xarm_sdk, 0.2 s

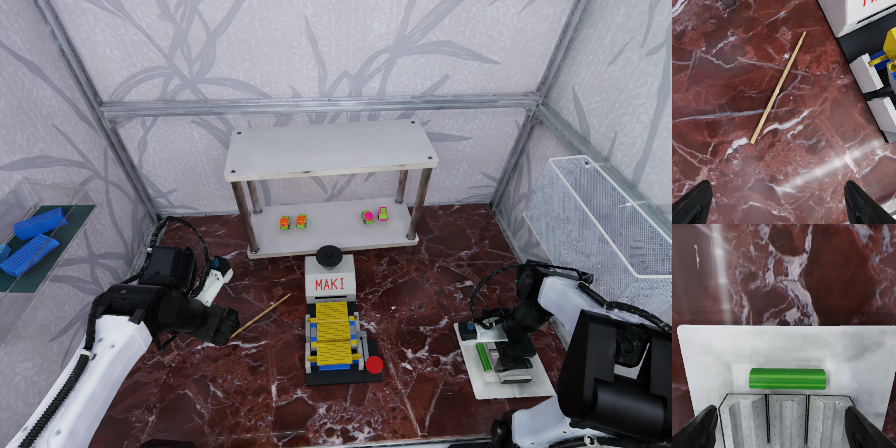R 208 -354 60, -2 18 -98, 100 -3 -3, 81. L 253 248 183, 41 -19 -89, -42 -91 1, 87. Camera -116 22 828, 70 -4 -72, -6 -100 0
right.set_servo_cartesian([207.6, -354.0, 60.2, -178.5, -10.1, 88.1])
right.set_gripper_position(770)
left.set_servo_cartesian([252.6, 247.7, 183.5, 179.6, -26.8, -24.8])
left.set_gripper_position(830)

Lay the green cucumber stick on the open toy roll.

right.set_servo_cartesian([214.4, -354.4, 46.4, -180.5, -10.0, 88.5])
right.set_gripper_position(783)
left.set_servo_cartesian([252.7, 247.7, 183.6, 179.6, -26.7, -24.8])
left.set_gripper_position(836)
